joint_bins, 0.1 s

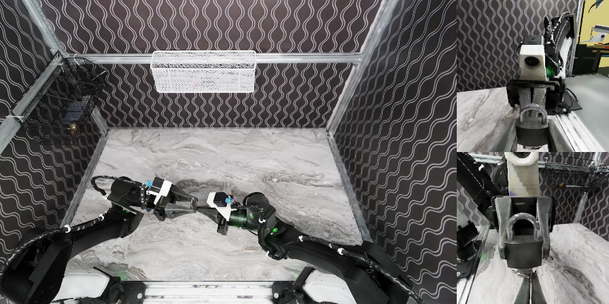R joints 47 68 27 37 -28 -5, 194 17 229, 25 96 -7, 97 -25 4, 2. L joints -24 78 29 63 77 -10, 192 43 262, -18 -98 6, -98 18 -4, 32. Camera -121 -66 892, 63 0 -78, 0 -100 0

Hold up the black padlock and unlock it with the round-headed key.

128 127 131 126 128 128 0 128 131 126 133 128 128 0
